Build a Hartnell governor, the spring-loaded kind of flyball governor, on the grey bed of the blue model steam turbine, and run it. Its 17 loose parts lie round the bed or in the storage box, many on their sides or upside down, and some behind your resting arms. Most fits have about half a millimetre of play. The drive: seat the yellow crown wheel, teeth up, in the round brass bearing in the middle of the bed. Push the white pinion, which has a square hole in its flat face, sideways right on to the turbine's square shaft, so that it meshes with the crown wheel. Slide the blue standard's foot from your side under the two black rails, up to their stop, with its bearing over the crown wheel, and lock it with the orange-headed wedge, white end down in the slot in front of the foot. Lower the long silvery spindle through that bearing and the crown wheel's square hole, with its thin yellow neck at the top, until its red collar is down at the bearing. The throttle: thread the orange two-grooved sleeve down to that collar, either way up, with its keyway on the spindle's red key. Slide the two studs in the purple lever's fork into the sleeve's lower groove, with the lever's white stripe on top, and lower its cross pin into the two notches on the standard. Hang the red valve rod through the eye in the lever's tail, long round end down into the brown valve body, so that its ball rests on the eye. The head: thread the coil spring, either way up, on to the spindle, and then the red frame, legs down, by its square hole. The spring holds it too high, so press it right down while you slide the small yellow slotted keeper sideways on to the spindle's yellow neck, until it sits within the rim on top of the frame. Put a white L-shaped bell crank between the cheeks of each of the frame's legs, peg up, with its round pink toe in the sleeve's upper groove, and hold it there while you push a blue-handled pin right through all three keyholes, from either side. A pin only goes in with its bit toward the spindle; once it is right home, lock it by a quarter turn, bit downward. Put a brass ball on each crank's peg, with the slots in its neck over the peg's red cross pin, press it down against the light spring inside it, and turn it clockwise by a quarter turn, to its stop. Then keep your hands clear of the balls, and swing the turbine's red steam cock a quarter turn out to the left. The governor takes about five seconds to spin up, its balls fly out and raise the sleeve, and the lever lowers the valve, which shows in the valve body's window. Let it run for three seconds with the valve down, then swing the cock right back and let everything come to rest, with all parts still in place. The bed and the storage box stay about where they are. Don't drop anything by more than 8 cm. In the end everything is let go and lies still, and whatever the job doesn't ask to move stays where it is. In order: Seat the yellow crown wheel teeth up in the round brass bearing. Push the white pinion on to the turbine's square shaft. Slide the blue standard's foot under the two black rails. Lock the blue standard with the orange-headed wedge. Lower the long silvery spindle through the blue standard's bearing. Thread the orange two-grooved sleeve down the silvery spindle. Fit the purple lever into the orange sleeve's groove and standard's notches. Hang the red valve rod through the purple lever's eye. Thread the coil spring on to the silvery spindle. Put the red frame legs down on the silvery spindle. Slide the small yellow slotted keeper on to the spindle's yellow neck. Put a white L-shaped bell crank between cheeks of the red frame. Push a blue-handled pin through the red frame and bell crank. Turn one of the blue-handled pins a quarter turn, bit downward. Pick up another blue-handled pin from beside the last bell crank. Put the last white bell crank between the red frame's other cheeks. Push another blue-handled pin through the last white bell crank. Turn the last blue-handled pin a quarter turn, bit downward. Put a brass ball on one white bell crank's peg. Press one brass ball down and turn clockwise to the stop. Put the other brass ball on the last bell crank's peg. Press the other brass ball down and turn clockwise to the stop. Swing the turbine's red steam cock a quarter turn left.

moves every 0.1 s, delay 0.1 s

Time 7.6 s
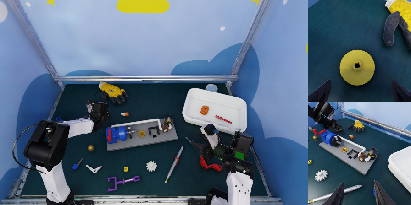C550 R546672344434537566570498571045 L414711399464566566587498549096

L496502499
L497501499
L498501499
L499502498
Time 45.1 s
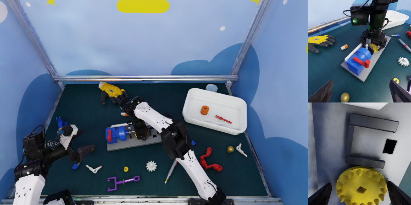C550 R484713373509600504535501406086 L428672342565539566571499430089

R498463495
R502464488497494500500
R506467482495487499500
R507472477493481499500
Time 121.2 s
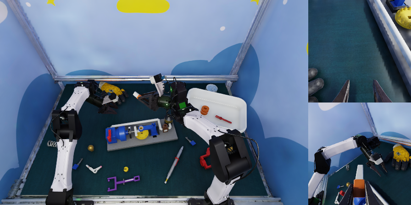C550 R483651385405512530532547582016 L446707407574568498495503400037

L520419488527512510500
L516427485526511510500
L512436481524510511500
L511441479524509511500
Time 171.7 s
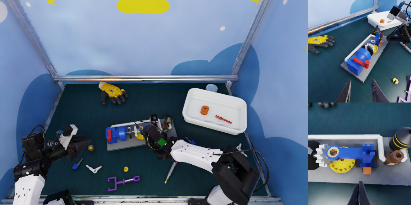C550 R500697360482571568597503523000 L429672342565539565571500430032

R522509470492482475500
R521509471492480475500
R520509471492478475500
R518509472492477476500
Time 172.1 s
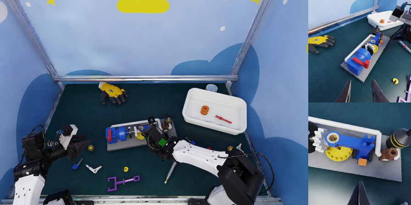C550 R503697356485576564592488536000 L429672342565539565571500430032

R518509472491476476500
R518509472491476476500
R518509472491476477500
R519509471490476478500
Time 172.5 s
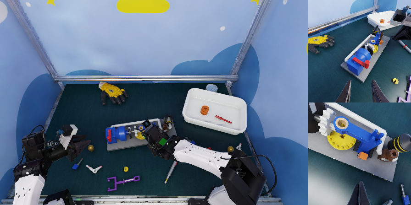C550 R504697354486580559580473554000 L429672342565539565571500430032

R519509471490476478500
R519508471490475478500
R519509471490475479500
R520509471489475479500
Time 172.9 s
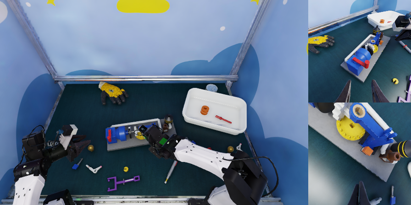C550 R505697351487583554561464570000 L429672342565539565571500430032

R521508471489475479500
R521507471489474480500
R522508471489474480500
R522508470489474481500
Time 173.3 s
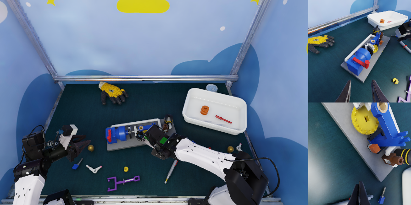C550 R507697348488587548537459583000 L429672342565539565571500430032

R522507470488474481500
R522507469488474481500
R522506469488474482500
R523507468488474482500
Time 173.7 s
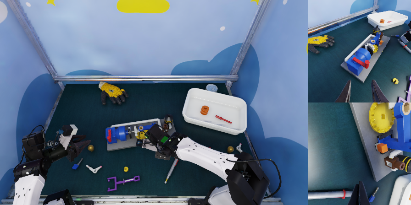C550 R509698345490590543512458590000 L429672342565539565571500430032

R523507468487474482500
R523506467487474483500
R523506467486473483500
R525506466486473484500
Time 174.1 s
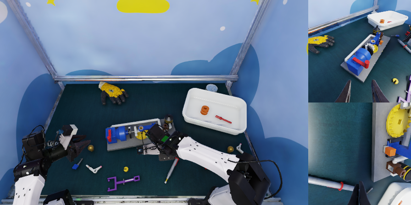C550 R510698342492592537486462591000 L429672342565539565571500430032

R525506465486473484500
R524505465486473485500
R524505464485472485500
R524505464485472485500
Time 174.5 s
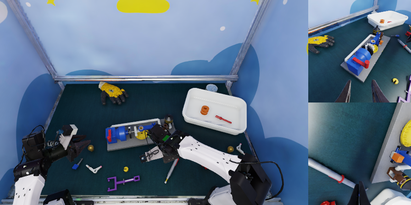C550 R512698339493595531460469586000 L429672342565539565571500430032

R525505463485472486500
R525506462484472486500
R526506462484473486500
R525506462484472487500
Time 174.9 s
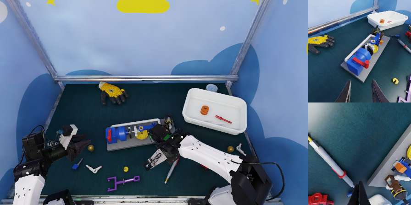C550 R514698336494597525438477575000 L429672342565539565571500430032

R526507462483472487500
R526511462483473488500
R526515462484475489500
R524516463484480490500
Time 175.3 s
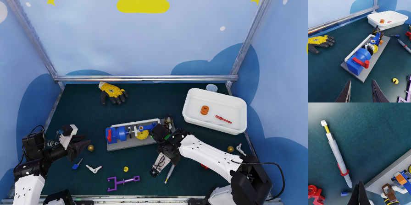C550 R516699333495598519420485558000 L429672342565539565571500430032

R524518465485486490500
R522518468487492491500
R522519470488495492500
R522520471488497492500
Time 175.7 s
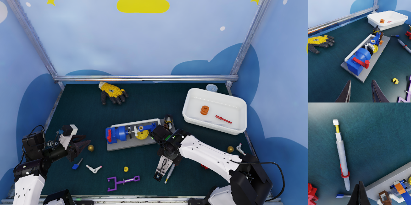C550 R517701332495599515413488548000 L429672342565539565571500430032

R520520472488498492500
R520518472489498492500
R520517472488499492500
R520515472488499492500
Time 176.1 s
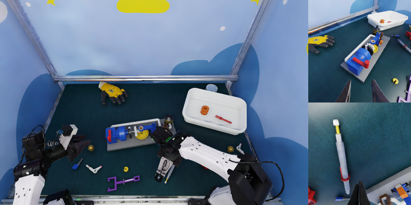C550 R517703332495599516412488547000 L429672342565539565571500430032

R520513472488499492500
R521512471488499492500
R521512470488499491500
R522513470488499491500
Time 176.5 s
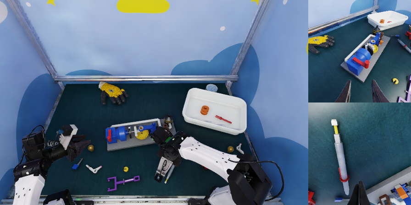C550 R517704332495599516413488547000 L429672342565539565571500430032

R520510473489499492500
R517506479491499493500
R513502484493499495500
R510500489495499496500
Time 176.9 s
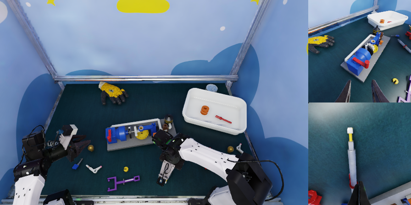C550 R520707327499600509412495547000 L429672342565539565571500430032

R507500492497500497500
R504499496
R502499499
hold
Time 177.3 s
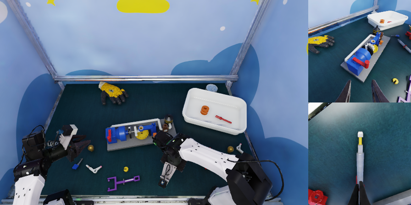C550 R522707325502600505412500547000 L429672342565539565571500430032

hold
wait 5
R498504501504500498536
R498509500508500496536
R497513500512500495523
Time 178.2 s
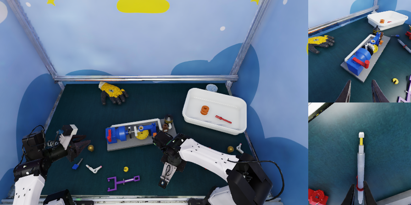C550 R522707324503600506411500546023 L429672342565539565571500430032

R497514503514501495500
R497512509512502497500
R497511513509503499500
R498508512506503500500
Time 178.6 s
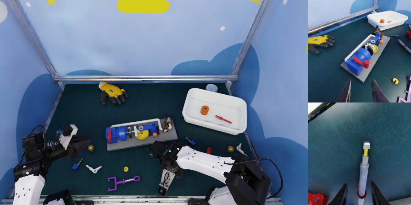C550 R522712322508599514410501545035 L429672342565539565571500430032

R499510510504502500500
R500511508503502499500
R500512507
R500512507
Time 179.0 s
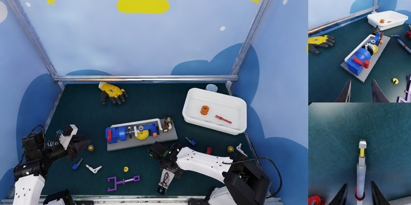C550 R522714323507598516411499545035 L429672342565539565571500430032

R500512508
R500513507
R500510507
R500507507
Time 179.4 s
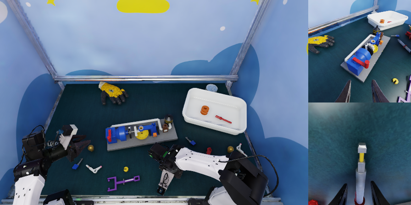C550 R522717324507598517411499545035 L429672342565539565571500430032

R500505507
R501504506
R502504505
R502504505
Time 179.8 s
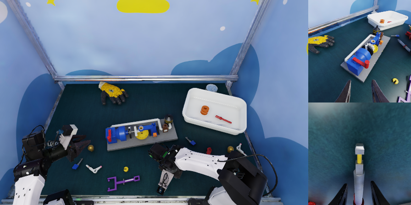C550 R521717324507598517411498546035 L429672342565539565571500430032

R502504504
R501502503
hold
hold
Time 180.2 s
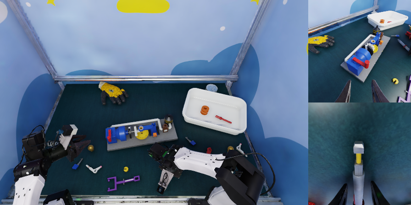C550 R522718325508598518411499546035 L429672342565539565571500430032

hold
hold
R500500500500500500465
R500500500500500500465
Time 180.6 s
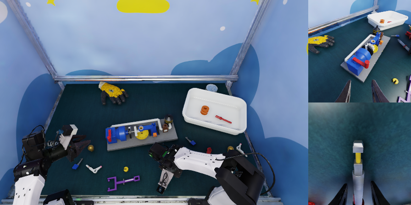C550 R522718325508598518411499546025 L429672342565539565571500430032

R500500500500500500485
R500500500500500501486
R500500500500500501486
R500500499500499500486
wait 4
R494480502499503504490
R487459504499507508490
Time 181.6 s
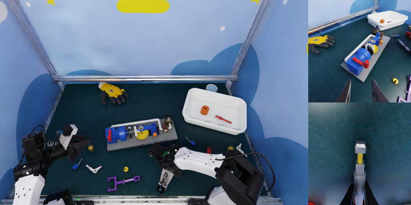C550 R522718325509598518411499546014 L429672342565539565571500430032

R479449508498511514490
R474447509497515518490
R476458506494517519490
R477465503492518518490
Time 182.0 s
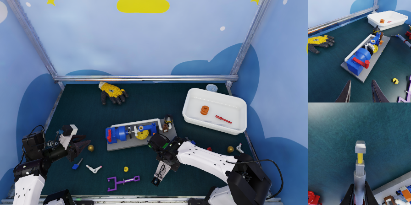C550 R516705330497598519417487554014 L429672342565539565571500430032

R475467504492518520490
R472466506493518522490
R470465508493518523490
R468464510493517524490
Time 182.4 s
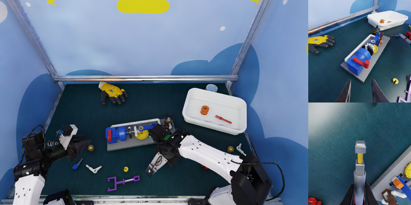C550 R510698332484598514430479568014 L429672342565539565571500430032

R467461512493517526490
R467461514492517526490
R466460515492516527490
R464458517493515528490
